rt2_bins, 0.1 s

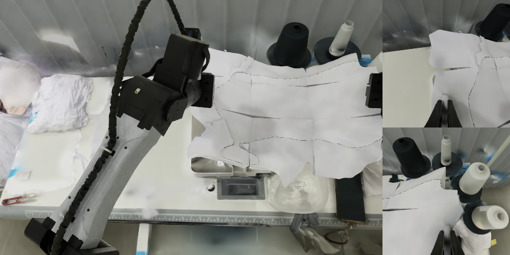R 399 -333 332, 71 -5 -70, -6 -100 2, 9. L 407 46 337, 70 -16 -70, -17 -98 6, 9. Camera -7 -1 866, 50 9 -86, 4 -100 -8

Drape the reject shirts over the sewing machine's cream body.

0 128 127 123 128 129 128 255 128 129 124 128 129 128 255
